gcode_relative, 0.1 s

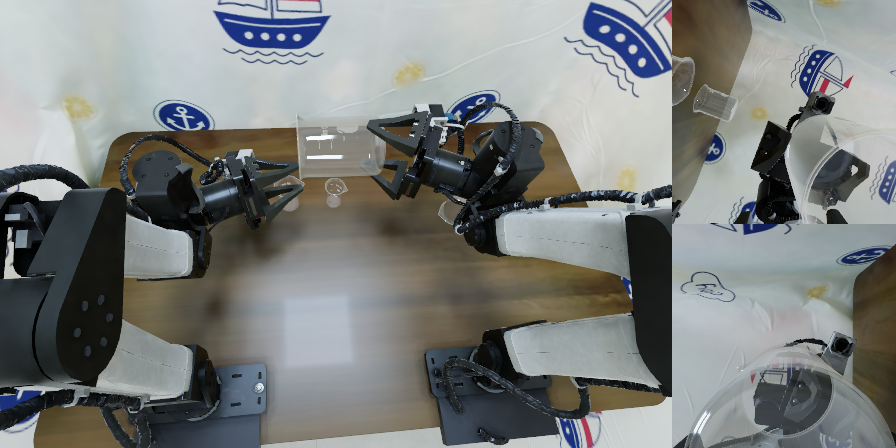R 312 -49 204, 42 91 0, 1 0 -100, 87. L 294 72 155, 34 -94 -4, 37 9 92, 37. Camera -7 50 607, 43 -8 -90, -8 -100 5

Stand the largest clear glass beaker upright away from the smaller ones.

T1 G91 G1 X0.0 Y0.0 Z0.0 A0.0 B0.0 C0.0 S46.5
T2 G91 G1 X-0.2 Y-3.7 Z0.2 A0.0 B0.1 C-0.2 S36.7
